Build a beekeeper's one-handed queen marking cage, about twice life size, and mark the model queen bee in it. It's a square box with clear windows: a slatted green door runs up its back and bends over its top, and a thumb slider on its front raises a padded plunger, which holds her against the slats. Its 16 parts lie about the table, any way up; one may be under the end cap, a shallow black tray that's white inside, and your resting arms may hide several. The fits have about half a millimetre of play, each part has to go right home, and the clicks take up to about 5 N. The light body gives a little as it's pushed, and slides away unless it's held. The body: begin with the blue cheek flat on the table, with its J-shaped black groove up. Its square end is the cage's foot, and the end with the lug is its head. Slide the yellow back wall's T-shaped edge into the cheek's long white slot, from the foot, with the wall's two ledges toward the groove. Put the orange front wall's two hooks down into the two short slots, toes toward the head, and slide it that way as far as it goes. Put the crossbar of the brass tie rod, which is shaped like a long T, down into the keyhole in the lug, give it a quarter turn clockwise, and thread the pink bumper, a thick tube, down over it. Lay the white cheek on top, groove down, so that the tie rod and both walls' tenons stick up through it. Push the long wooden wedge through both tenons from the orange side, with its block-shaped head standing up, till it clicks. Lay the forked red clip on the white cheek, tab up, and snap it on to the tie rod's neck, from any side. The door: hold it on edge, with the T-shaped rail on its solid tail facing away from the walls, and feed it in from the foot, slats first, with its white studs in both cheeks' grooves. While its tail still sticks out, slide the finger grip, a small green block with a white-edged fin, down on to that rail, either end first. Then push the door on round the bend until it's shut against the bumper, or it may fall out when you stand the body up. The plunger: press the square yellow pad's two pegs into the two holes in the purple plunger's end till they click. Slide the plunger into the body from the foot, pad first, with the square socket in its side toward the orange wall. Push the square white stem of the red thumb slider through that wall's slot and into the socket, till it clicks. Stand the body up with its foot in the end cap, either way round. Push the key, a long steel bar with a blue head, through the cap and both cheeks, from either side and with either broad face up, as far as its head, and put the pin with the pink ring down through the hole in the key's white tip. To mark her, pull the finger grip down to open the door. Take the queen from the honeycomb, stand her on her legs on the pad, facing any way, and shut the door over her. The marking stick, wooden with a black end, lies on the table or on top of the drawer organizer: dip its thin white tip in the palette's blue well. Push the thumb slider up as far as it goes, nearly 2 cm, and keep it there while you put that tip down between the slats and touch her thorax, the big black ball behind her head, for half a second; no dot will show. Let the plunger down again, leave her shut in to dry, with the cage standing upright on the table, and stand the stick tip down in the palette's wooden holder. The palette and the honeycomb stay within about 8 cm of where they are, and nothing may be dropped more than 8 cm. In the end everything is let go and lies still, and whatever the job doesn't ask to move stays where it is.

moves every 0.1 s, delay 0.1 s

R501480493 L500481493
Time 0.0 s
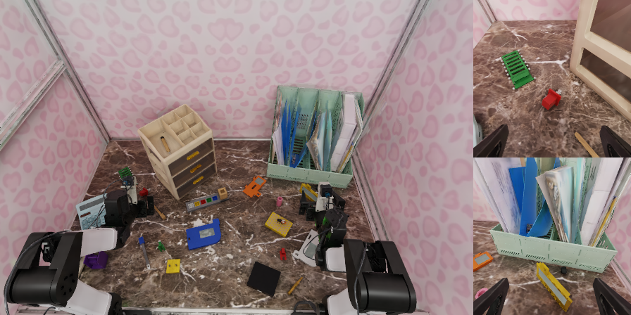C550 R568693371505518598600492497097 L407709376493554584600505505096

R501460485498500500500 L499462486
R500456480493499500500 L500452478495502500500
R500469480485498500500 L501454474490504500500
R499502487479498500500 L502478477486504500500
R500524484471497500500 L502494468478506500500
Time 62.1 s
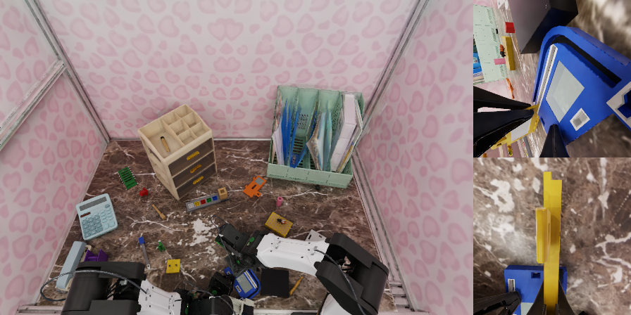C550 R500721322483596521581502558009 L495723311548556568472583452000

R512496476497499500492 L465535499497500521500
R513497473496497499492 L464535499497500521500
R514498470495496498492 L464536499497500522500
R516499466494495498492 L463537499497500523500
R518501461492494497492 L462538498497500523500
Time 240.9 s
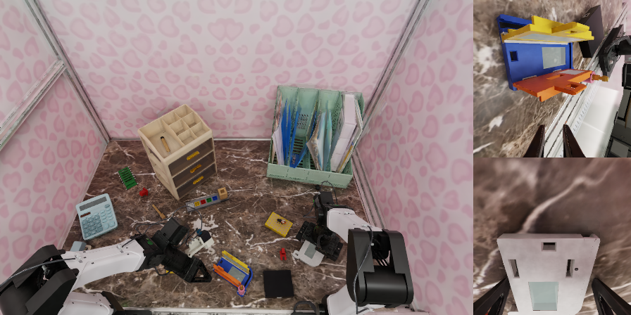C550 R566726334500600499582500442093 L476713306571566476554427457020

R500500501500500500469
R500500501500500500483
R500500500500500500487
R500500500500500500487
R500500500500500500487
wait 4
R500485500 L496498502499494501500
R500470500 L492497504498488501500
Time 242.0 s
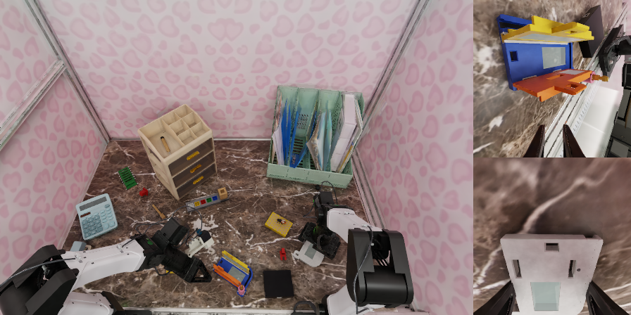C550 R566726334500600499582500442076 L476712306571566476554427458020

R500463500 L490496504498485501500
R490463500502493500490 L486497504497481502500
R480471496501487500490 L485498506496478504500
R470479489499480500490 L484499507496475504500
R467482489499477500490 L483499508495473505500
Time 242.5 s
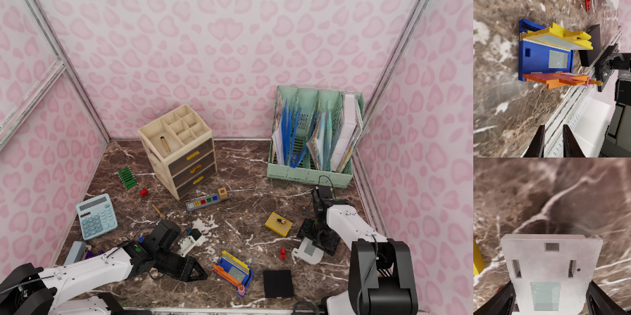C550 R562718333500600499586499449076 L473709307574566487560426470020

R467481491501477500490 L482500508494472505500
R467481494502477500490 L481500508494472505500
R467481495502476500490 L480503507493472506500
R467481495502476501490 L478505505492471506500
R468481494502476501490 L478506505491471507500
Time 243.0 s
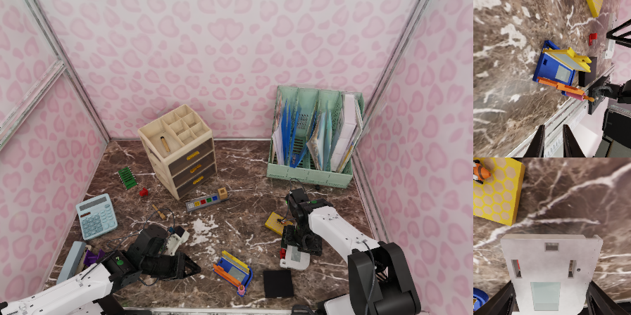C550 R547714328501600496598498479076 L468705310574566509567426493020

R468482493501476501490 L477506504491471507500
R467482493501476501490 L477507505491471507500
R466482493501476501490 L476507506491470507500
R466484493500476500490 L475506506492470506500
R466486492499476500490 L475504507492470506500
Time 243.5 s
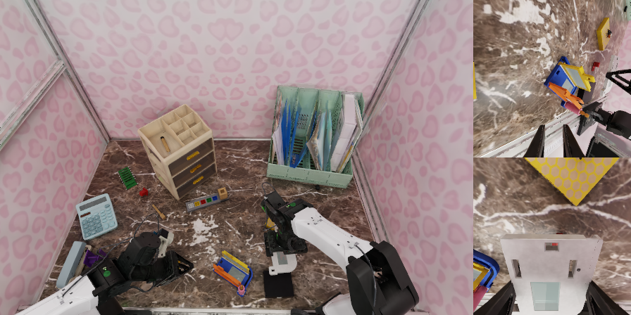C550 R533710325501600497599499511076 L462704312567570525567429520020

R467486491499476500490 L475501508493469506500
R467486491500476500490 L476499509494469506500
R466485491500476500490 L481498508497477504500
R466485491500476500490 L485500508499484503500
R466485492499475500490 L489501506500490503500
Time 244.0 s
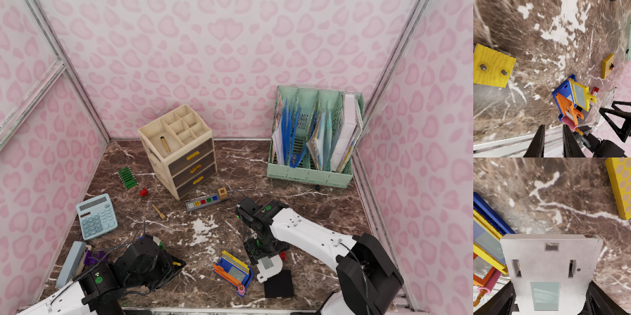C550 R519707321503600497591499542076 L457703313555575536561434544020

R467485491499475500490 L493500504500493502500
R467486491499475500490 L495500504501495502500
R469486490499476500490 L496499504502496502500
R479488493499482500490 L497498503502497501500
R482489494499484500490 L498498502
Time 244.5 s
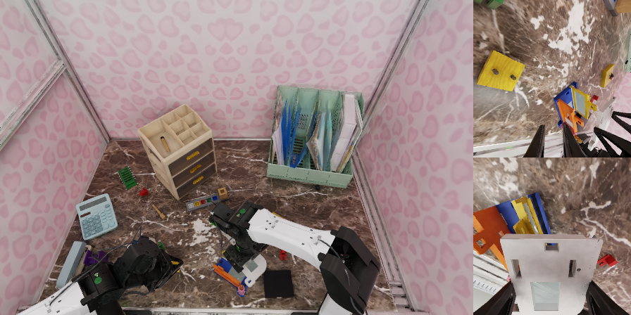C550 R505704318504600497574499568076 L455704314551576540559435549020

R484489494499486500490 L499498501
R482489494500486500490
R484490495500487501490
R490491497500491501490
R493495498500493500490
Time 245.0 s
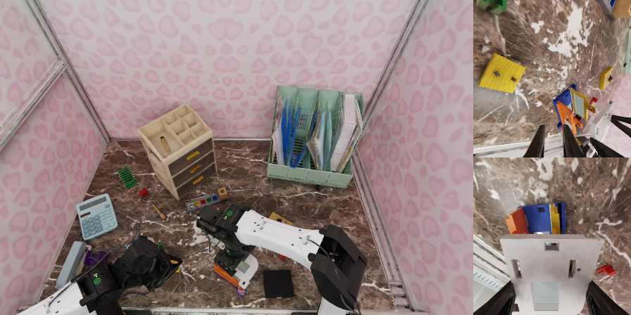C550 R498702316504600497562500579076 L454703314550576541558435549020

R494498498500494500490
R492500498500494500490
R491500499500494501490
R490501499500494502490
R490499500501495502490
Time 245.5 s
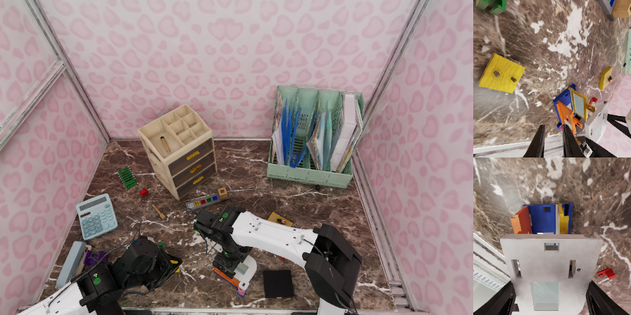C550 R497704315507600496557500582076 L454703314550576541558435549020

R491497500501496502490
R493496500501497502490
R494495501501498502490
R494495502501498502490
R495495501
R495495501
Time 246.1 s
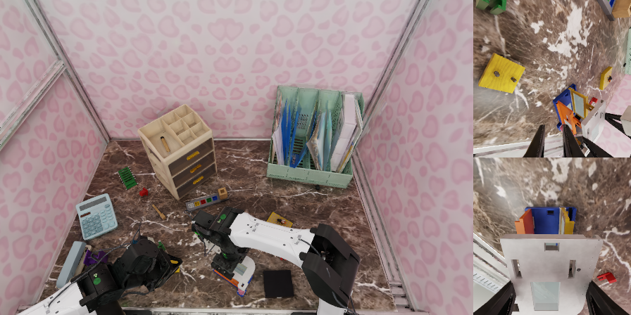C550 R496705315506600496555500584076 L454703314550576541558435549020

R497496501
R499497500
R500499500
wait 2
R502502501
R503505502500501501490
R503506502
R503505501
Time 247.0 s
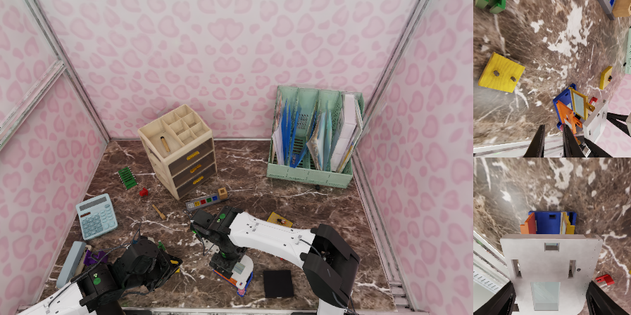C550 R495704315504600497553500585076 L454703314550576541558435549020

R504504500
R504504500
R504504500
R504504499
R504502499
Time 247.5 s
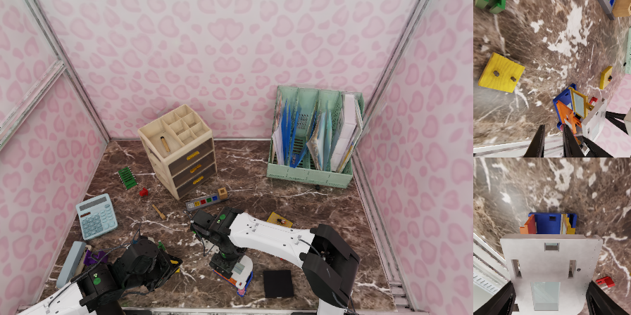C550 R495705315504600497553500585076 L454703314550576541558435549020

hold
hold
R500498501
R500498501
R500498500
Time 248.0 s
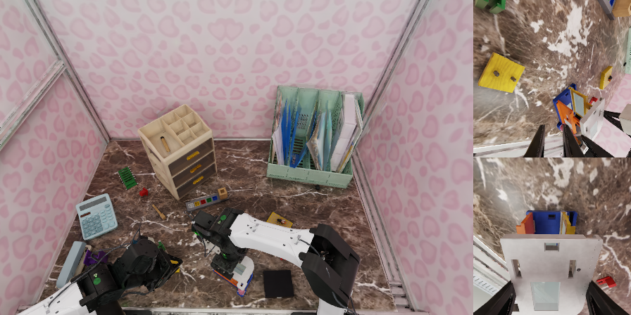C550 R495706315505600497553500584076 L454703314550576541558435549020

hold
hold
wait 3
R500502500
R500503500
R500504499
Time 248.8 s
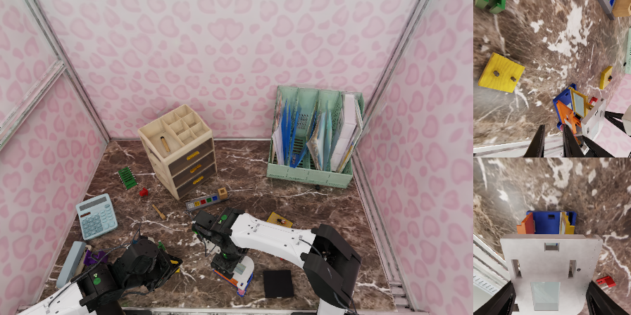C550 R495705315504600497554500584076 L454703314550576541558435549020

R500505499
R499505500
R498505501
R498505501
R499504500
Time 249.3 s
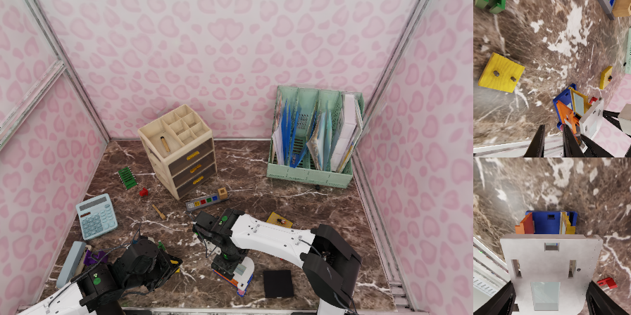C550 R495706315504600498554500584076 L454703314550576541558435549020

R499503500
R499503500
R499503500
R499503500
R500503500
R500503500
R500503499
R500503499
R500502499
hold
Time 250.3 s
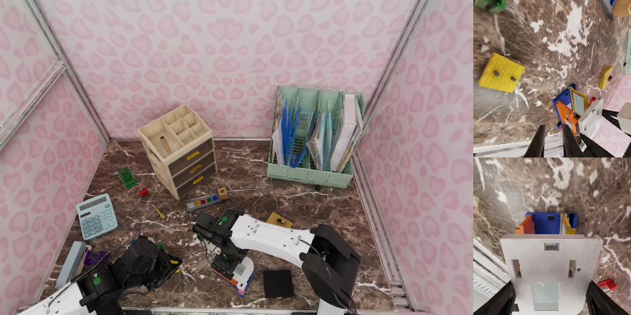C550 R495707315504600498554500584076 L454703314550576541558435549020

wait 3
R500500500
R501501500
R501502500501500501490
R500504500502500502490
R500505499502499503490
R500503499503499505490
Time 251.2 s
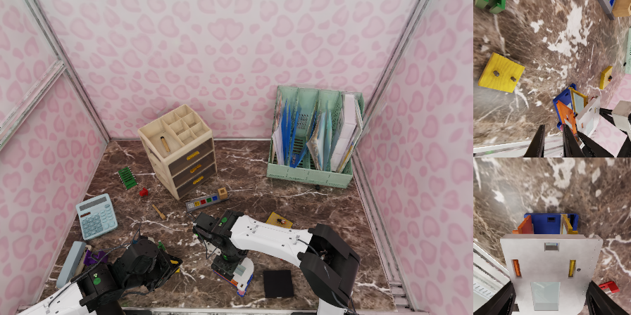C550 R495709315504600498554500584076 L454703314551576541558435549020

R500499500502500504490
R499495500502500504490
R498492501502500503490
R498492501502500503490
R499492501502500503490
R498492501502500503490
R499492501502500503490
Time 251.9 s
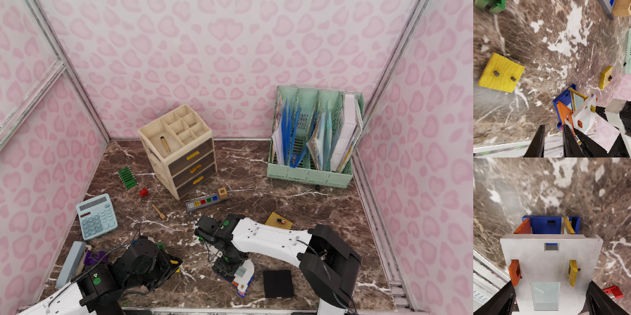C550 R496711315502600499554500584076 L454703314551576541558435549020

R499495500
R499498500
hold
hold
hold
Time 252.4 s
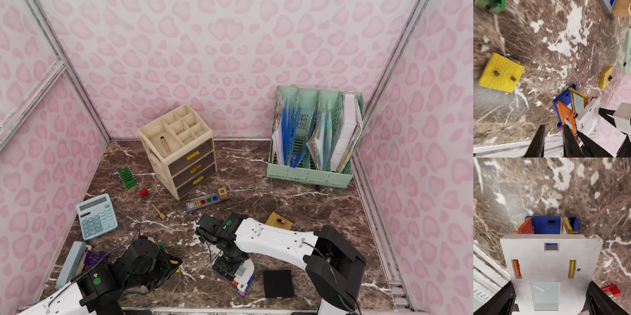C550 R495709315500600500554500584076 L454703314551576541558435549020

R500504500
R501507499
R501509499
R502510499
R501507499
R502507499499500498490
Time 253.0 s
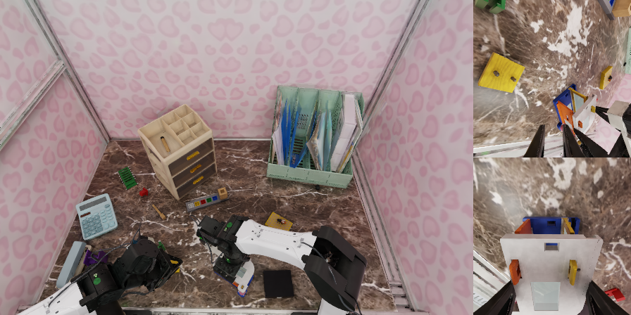C550 R496711315499600500554500584076 L454703314551576541558435549020

R504507498499500497490
R505508497499500497490
R505507497499500497490
R505507497498500497490
R505507497498500497490
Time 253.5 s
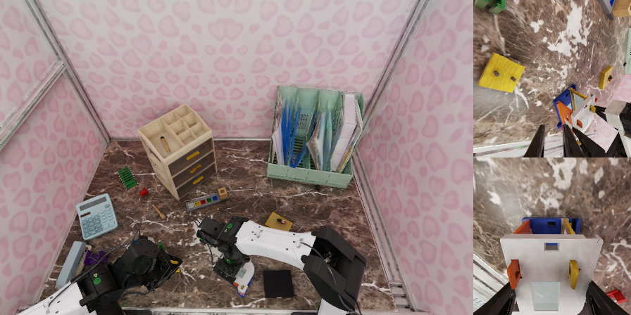C550 R496712315499600501554500584076 L454703314551576541558435549020

R505507497498500497490
R505507497498500497490
R505507497498500497490
R505507497498500497490
R505506497498500497490
R501502500500500499490
R497498502501500501490
R497498502501500501515
R497498501501500501515
R497498501501500501511
R497497502
R497497502
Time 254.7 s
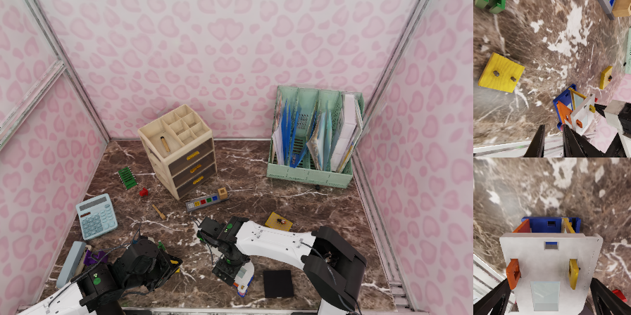C550 R496712315499600501554500584090 L454703314551576541558435549020

R497497502
R497497502
R497497502
R497497502
R497497501
R497497501
R497497501
R498497502
R498498502
R498498501
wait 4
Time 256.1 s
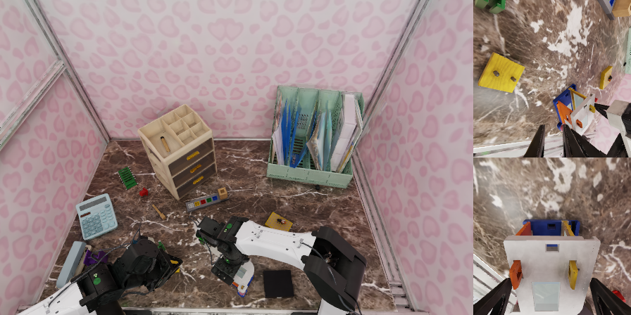C550 R495712315498600502554499584090 L454703314551576541558435549020

R501485500
R501470499
R502464499
R506472499496506499500
R511487497491512495500
R513499496486518493500
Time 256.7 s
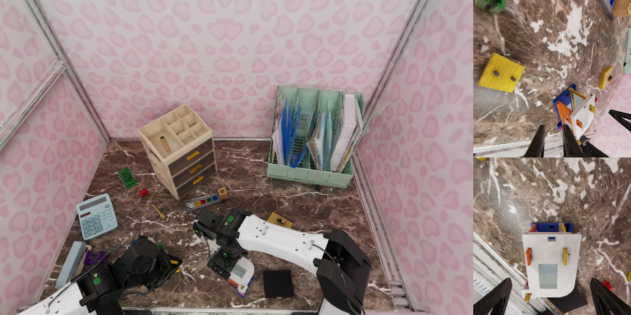C550 R493701316495600503555500583090 L454703314551576541558435549020

R512504497484521493500
R511508496482523493500
R509508495482523494500
R507507494482523494460 L493503514499498508510
R506506494482522495460 L487505527499495515510
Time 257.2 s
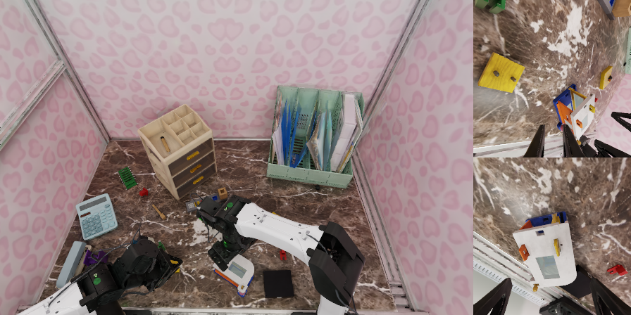C550 R495700318498599490574508566080 L454703314550576541559435549022

R506506493485517495460 L487503527499495514505
R506506493485517495460 L485502531500496516500
R505506493484518495460 L481501534501495518500
R504506494486515496479 L484499529501496516500
R505506495485516495500 L481504530500496519500
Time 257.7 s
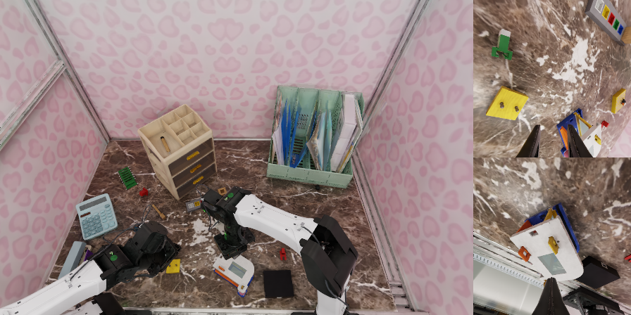C550 R496700318496597477587515547001 L450706326531586541566449555030

R505505494484518495500 L477505531500495521500
R504505495486515496500 L480502527500495517500
R505505494486516496500 L478503529500494519500
R505505494484518495500 L474504531499494522500
R504505494486515496500 L477503526499494519500
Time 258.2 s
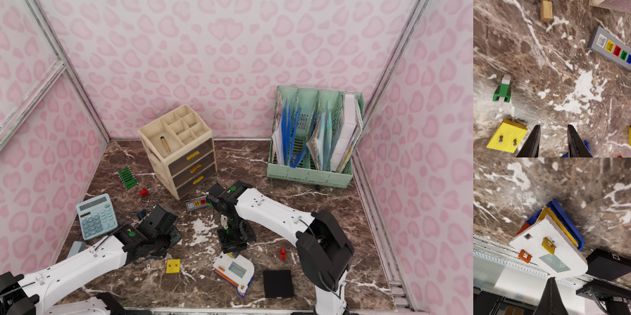C550 R496700319492594468594518528000 L446708337511590542572463559030

R504505495485516495500 L475504528499494521500
R504504494484518495500 L472504529498493523500
R504504494486515496500 L475504524498494520500
R504505495485515496500 L474504523498494520500
R503504494485515496500 L473503520498494520500
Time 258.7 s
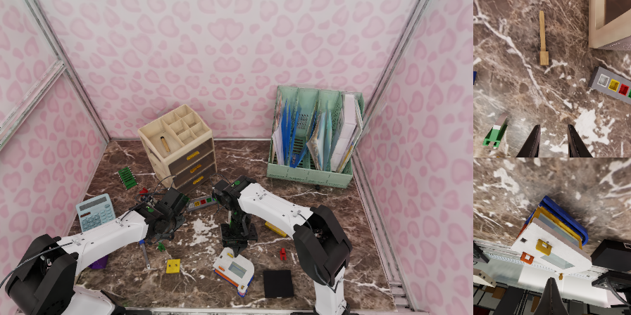C550 R497700320486591460598518507000 L441710350489590541574479564030

R504505493485515496500 L474503523498494520500
R504504494485514496500 L476507518498495516500
R504504493486513496500 L478510510498497512500
R504505493487511496500 L480511505498498509500
R504505493488509496500 L484511504498498507500
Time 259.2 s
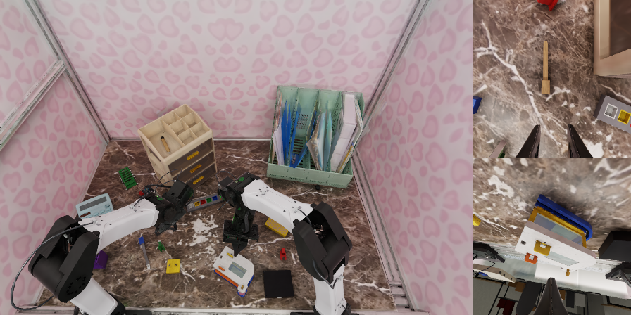C550 R497700320480587454598517490000 L437712358474588540573490568030

R504506492488508496500 L486511504498499506500
R505506492489507496500 L487511503498499506500
R505506493489506496500 L487510502498499505500
R506506493486511496500 L489508500498499505500
R506506494483517495500 L489506498498498505500
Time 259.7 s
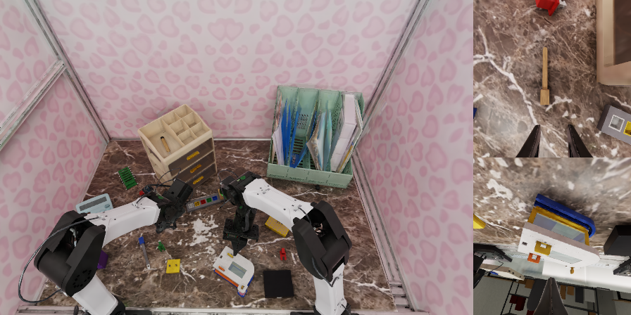C550 R496700321477584452597516482000 L435714361473587541573491568030

R506506494481521495500 L490506496498498505500
R506507493479523495500 L489505496498498505500
R504507492478523495500 L490505495498498505500
R503507494478524495500 L490506495497498505500
R501507493483517496500 L491506495497499504500
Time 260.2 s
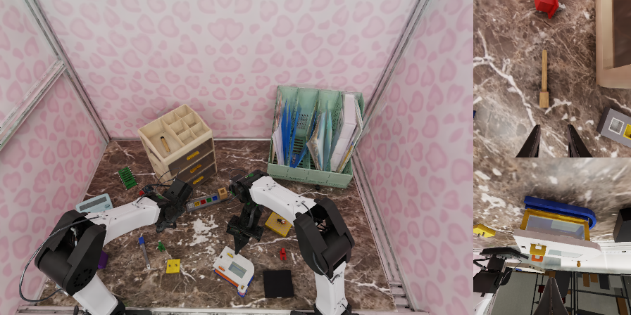C550 R498700322467578447590509457000 L435715361471587541573492568030

R501507492486511497500 L492505495497499503500
R501507492490506498500 L494502496
R502507492491504498500 L497501497
R503507492492503498500 L499501497
R504507492492502498500 L500501498
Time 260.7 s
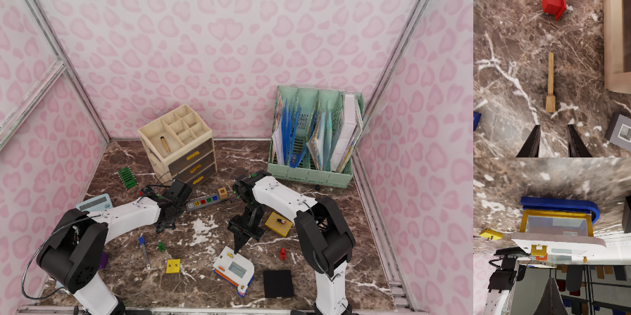C550 R497700322462574445585505447000 L433716361469586540572495569030

R503506494493502498500
R503504496495501499500
R502501497497501499500
R502499497
R501498498
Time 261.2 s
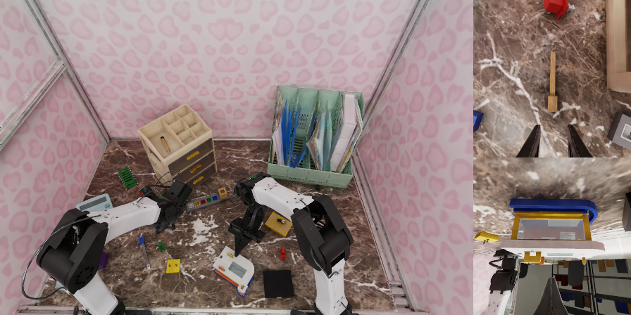C550 R498702320461571442584501445000 L432716360468586539572495569030

R501499499
hold
hold
hold
L498507503
L495512506
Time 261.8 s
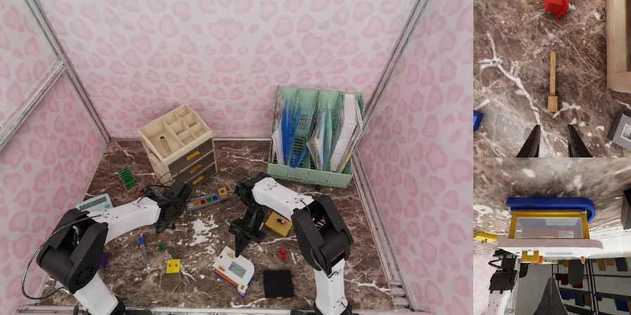C550 R498702320461571441584500445000 L432716360468586539572496569030

L494515507499500500500
L495514509
L498510510
L499507509
L499507508
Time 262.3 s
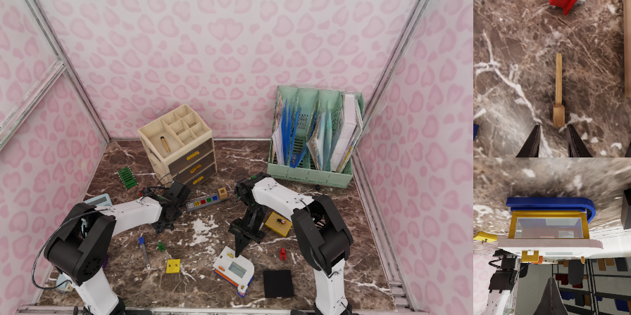C550 R498702320461571441584500445000 L429721361466587536572500569030

L500507508
L500508508
L500507507
L501505506
L502502505
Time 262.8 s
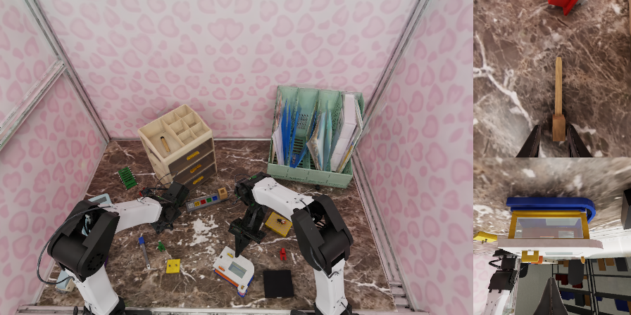C550 R498702320461571441584500445000 L428724363466587536572500569030

L503501504
L503501504
L503501503
L503501503
L502501502
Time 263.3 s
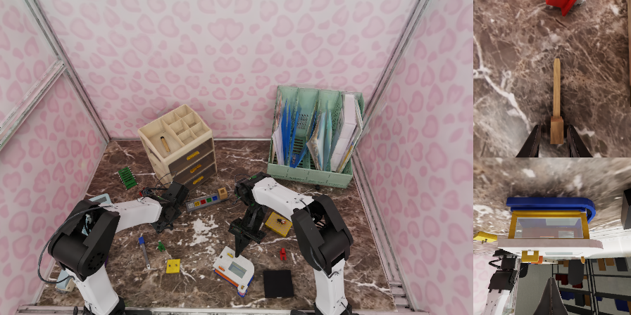C550 R498702320461571441584500445000 L428724363466587537572499569030

L501501502
hold
hold
L501500500499500501471
L500500500499500501471
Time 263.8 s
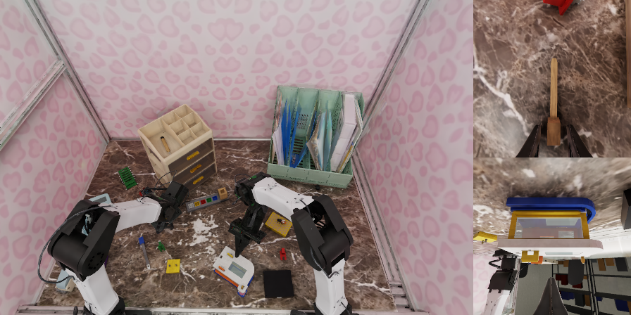C550 R498702320462571441584500445000 L429725364468587538572497569021

L500499500500500501489
L501499500500500501490
L500499500500500501490
L500499500500500501490
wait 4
L500481501
L500462501
L508460489501507500490
L516463477502513499490
